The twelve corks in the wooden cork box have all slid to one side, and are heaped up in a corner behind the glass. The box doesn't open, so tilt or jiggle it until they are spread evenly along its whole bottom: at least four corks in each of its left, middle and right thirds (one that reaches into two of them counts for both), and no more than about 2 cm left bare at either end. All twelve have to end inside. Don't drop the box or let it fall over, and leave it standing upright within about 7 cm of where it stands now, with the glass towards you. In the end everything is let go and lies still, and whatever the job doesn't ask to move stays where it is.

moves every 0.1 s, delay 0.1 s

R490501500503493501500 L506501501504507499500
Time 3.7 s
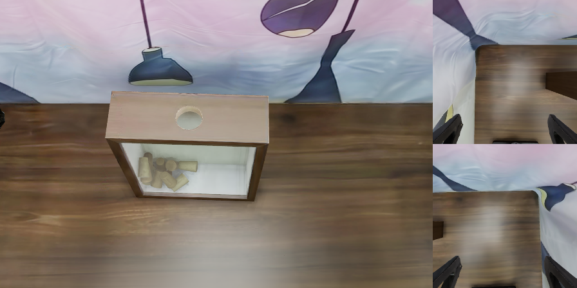C566 R578639326500588548600499500093 L409639321498589546600501503093

R480501501506486502500 L512501502507514498500
R470501501509481504500 L518500504511520497500
R464497502512477505500 L521494507515523496500
R462496504513475505500 L522492509517525496500
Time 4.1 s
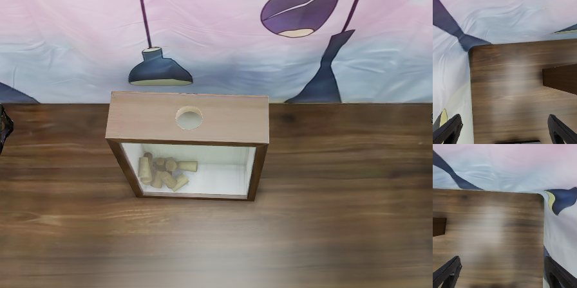C566 R574641325495586551600500510093 L412642320505588548600498492093

R462496505513474506500 L523492510518527496500
R461496506513474506500 L524492510518527496500
R460496505513473506500 L525491510518528496500
R459495504513473506500 L525490509519528496500
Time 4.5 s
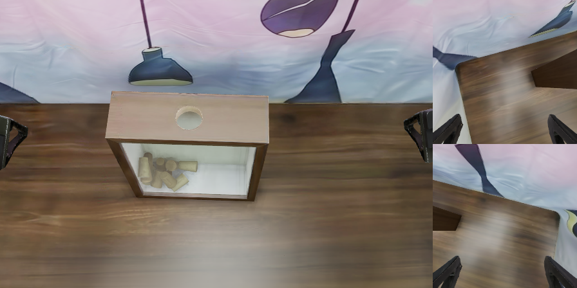C566 R564641326479580556595502532093 L418643321521581554595496470093

R460494504514473506500 L525490509519528495500
R460494503514473506500 L525491507519527495500
R460494503514473506500 L526489507519528495500
R460493502514473506500 L526489506519528495500
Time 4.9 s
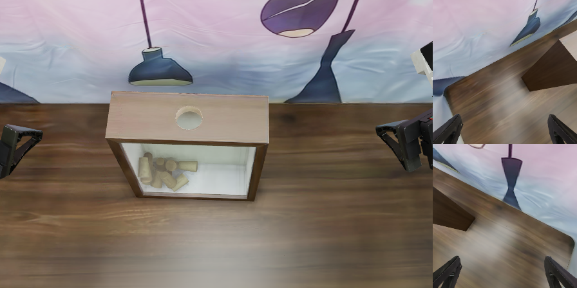C566 R553642326462573557584501554093 L424644323538573557585496448093

R460493501514473507500 L526489505519528495500
R460493500514474507500 L526492505519528494500
R460493499514473507500 L525494505518527494500
R460492499514473507500 L524494505518527494500
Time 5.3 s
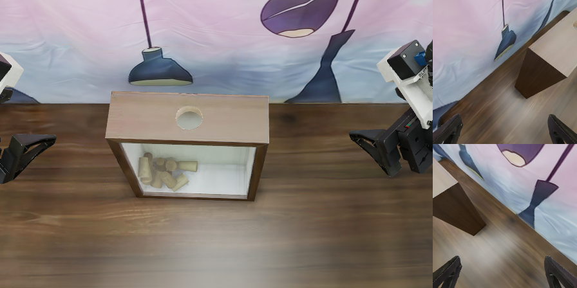C566 R543643327446565553569498572093 L430643324554564555570502429093

R460492499514473507500 L524493504518527494500
R460495499513473507500 L525493503517528493500
R461497499512473507500 L526493502517528493500
R464497499511475507500 L526493500516526493500
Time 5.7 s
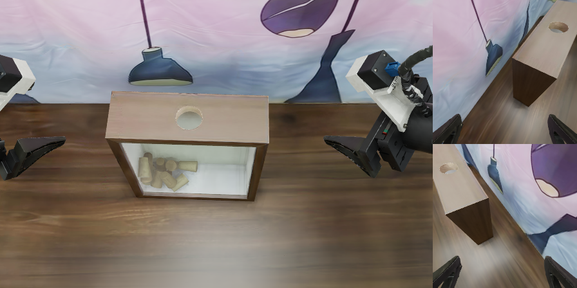C566 R532642327432557546550491586093 L435644327569555548552509415093

R468496498510477506500 L525490497515524493500
R472496497509480506500 L521487496514520493500
R480496496506485505500 L516487496510515494500
R483497496505487505500 L514487496509513494500
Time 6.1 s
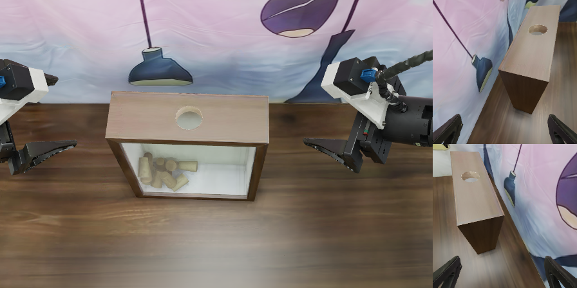C566 R524642328422551536533484593093 L440645327579548538534517408093

R484498495504489504500 L513488496507511494500
R484498495503489504500 L513489497506511493500
R484499495503489504500 L513490497506510493500
R485500496502489504500 L513489497506510493500
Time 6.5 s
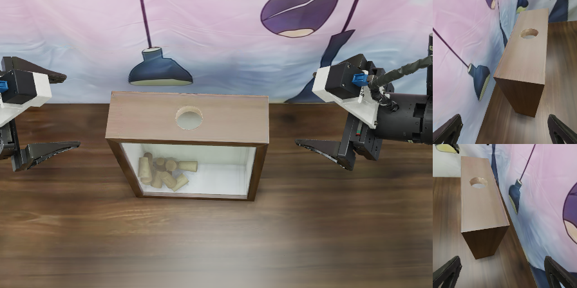C566 R521642328419548532526480595093 L442645328583546533525523406093

R485499496502489504500 L513489496506510494500
R487499495502490504500 L511488497504508494500
R490497495501493504500 L509489497503506494500
R493496495501494504500 L507489496502504494500
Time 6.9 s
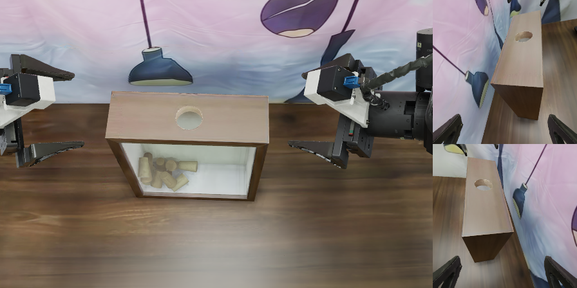C566 R518643328416547528520478596093 L444645328585544529519526405093

R494496495500495503500 L506489496501503494500
R495497495499496503500 L506490497501502494500
R495498495499496503500 L506490497500502494500
R496498496499497502500 L505491498500502495500
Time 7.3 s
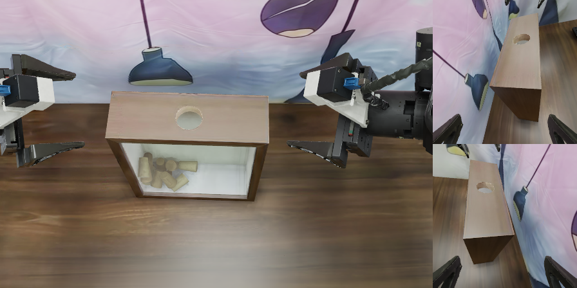C566 R517642327415545526518477596093 L445644327587541528518527405093

R497499497 L503494498500501497500
R498500498 L502497499
hold
hold
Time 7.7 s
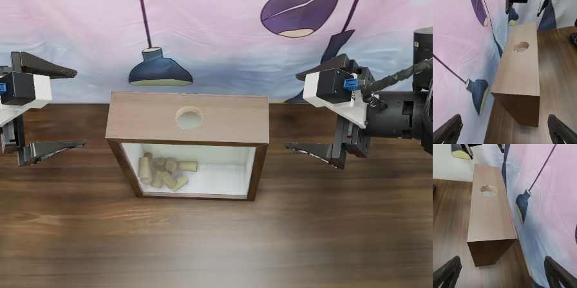C566 R516642327414544524516478596093 L445642327588539527517527405093

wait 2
R497514500495499499500 L504515499494502499500
R493529499490498498500 L509530499488504498500
R493528499491498498500 L508529500488504498500
R493534498489498498500 L508535501486504498500
R493532498490498498500 L507533500487504498500
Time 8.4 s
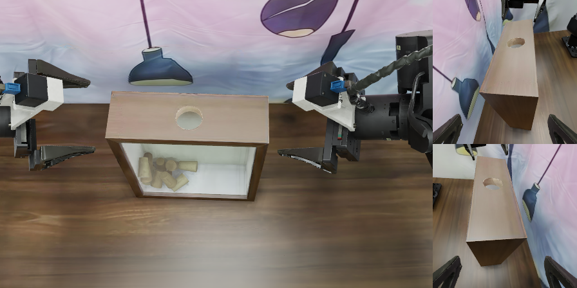C566 R514648326414547518513485598093 L448648327590539520514518403093

R494529499491499498500 L507530498488504498500
R490525500492497498500 L510526499490505499500
R488518501494497499500 L513520498492506499500
R486515501495496499500 L514517498493506499500
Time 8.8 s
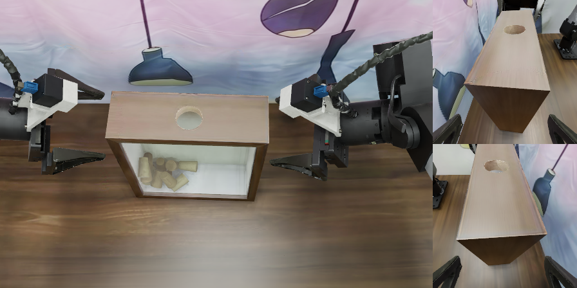C566 R511657325414550511509494599093 L451656327592539511510506401093

R489510502497497499500 L511515498494505500500
R490505502498498500500 L509512499496504500500
R491501503499498500500 L508509499497504500500
R491499504 L508509499497504500500
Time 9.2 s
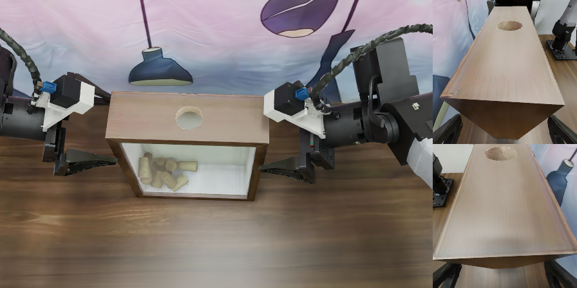C566 R507661325415552504505499600093 L455659327592538504504501400093

R491499505500498500500 L508508500498503500500
R491500504 L507506500498503500500
R491499504500498500500 L507505501499503500500
R494499503 L504505502
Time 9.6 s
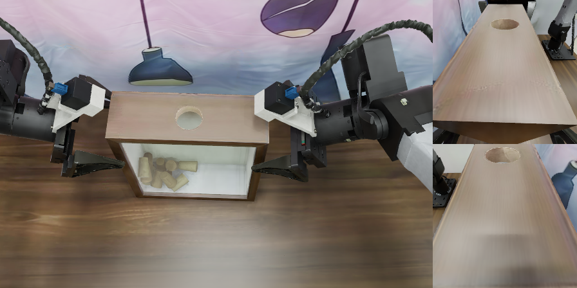C566 R504662325415552501501500600093 L458661326592538499500499400093

R497498504 L502504503
R500498503 L500502503
R500497503 L499501503
R500497503 L499501503
R500498503 L500501503
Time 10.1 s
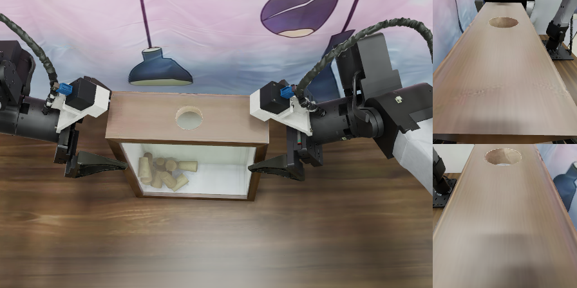C566 R503662325415552500501500600093 L459662326592538498499498400093

L500501503
L500501502
hold
hold
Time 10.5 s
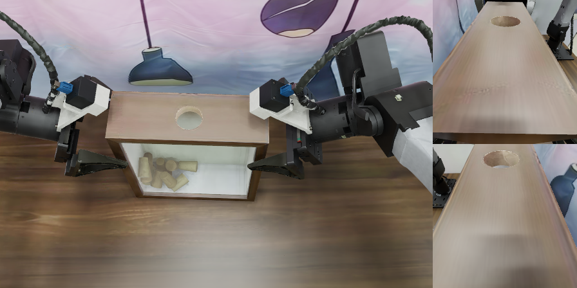C566 R503662326415552501501500600093 L459662326592538498499498400093

hold
R500500500499501500460 L500500500500500500460
R500500500499501500460 L500500500500500500460
R500500500500501500460 L500500500500500500460
R500500500500501500460 L500500499500500500460
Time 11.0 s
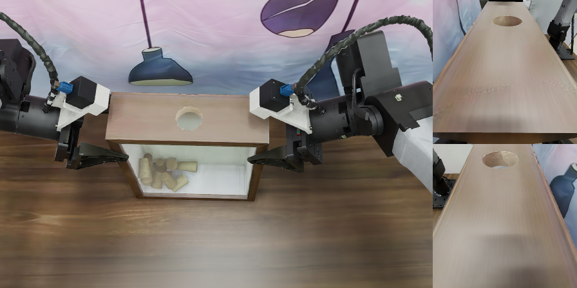C566 R503662326415552500501500600073 L459662327592538498499498400073

R500500500500501500460 L500500499500500500460
R501500500500501500460 L500500499499500500460
R510495500500500504490 L509489499500500504490
R519490500500500508490 L518478499500500508490
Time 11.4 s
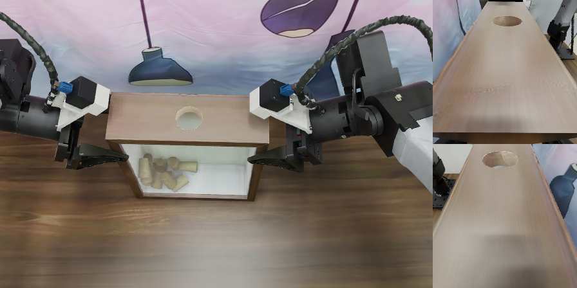C566 R503662326415552500501500600073 L459662327592538498499498400073

R519488499500499509490 L520474499500500509490
R522485497501499512490 L524467496500499512490
R523483496502498514490 L526462494501497513490
R518483496503498513490 L521464494502497510490
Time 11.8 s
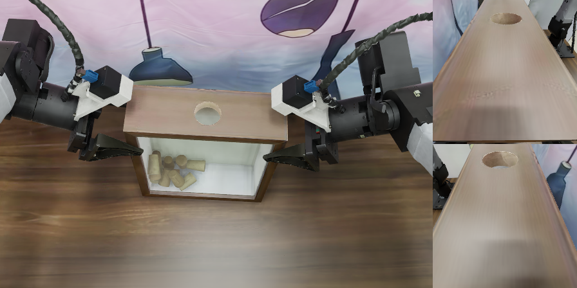C566 R510661326411546501502503600073 L466659328588547495497497400073

R518483496503497514490 L522462494502496510490
R517485496503497515490 L523462493502496511490
R511490496502497517490 L518464494501496513490
R502495496502497518490 L510469493501496513490
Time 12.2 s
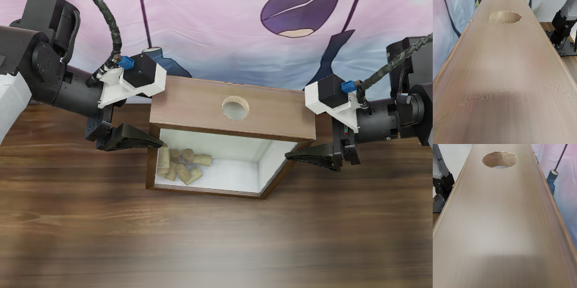C566 R517659327407536501502501600073 L473651328581558496497498400073

R499492495500498506490 L502484493499496501490
R502486497500499494490 L500496495498497489490
R500490499501499500490 L502491497500498495490
R497495501503499512490 L504477497502498506490
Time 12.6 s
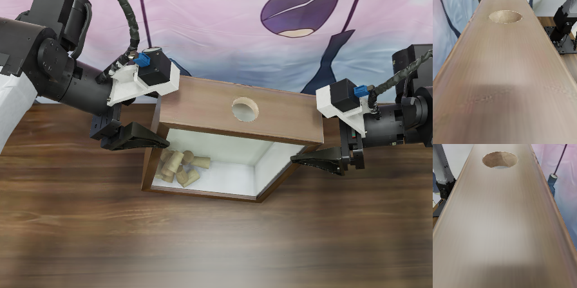C566 R518659326405533500501503600073 L475650327579562496498496400073

R498489500504499508490 L502478498502497502490
R501482499503498497490 L501487496501497490490
R500485500504499501490 L503484496501498494490
R497493500504499513490 L506473496502498504490
